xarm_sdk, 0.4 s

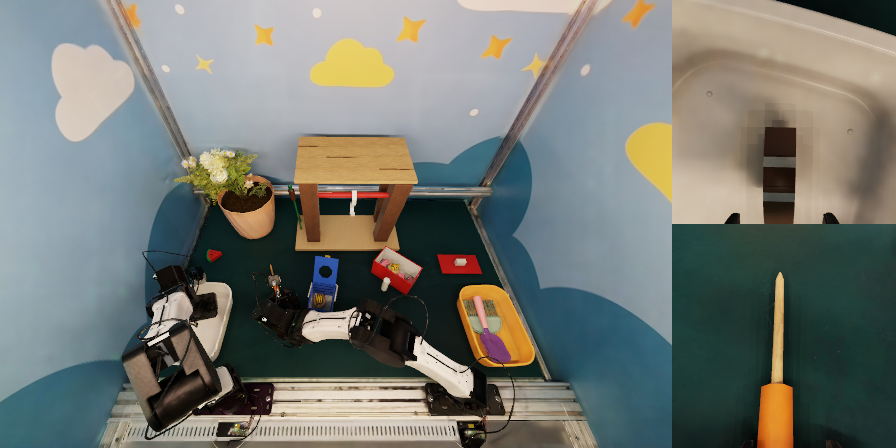R 301 225 15, 81 29 -52, 35 -94 2, 34. L 230 436 54, 32 8 -95, 23 -97 0, 36. Camera -105 57 884, 64 -2 -77, 0 -100 2
right.set_servo_cartesian([301.2, 225.1, 14.8, 177.7, -58.7, 22.2])
right.set_gripper_position(317)
left.set_servo_cartesian([230.4, 435.5, 54.1, -179.9, -19.1, 13.0])
left.set_gripper_position(339)

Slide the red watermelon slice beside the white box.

right.set_servo_cartesian([285.0, 224.9, 92.6, 183.6, -57.0, 13.0])
right.set_gripper_position(627)
left.set_servo_cartesian([226.8, 436.7, 127.8, -179.5, -18.9, 11.3])
left.set_gripper_position(341)
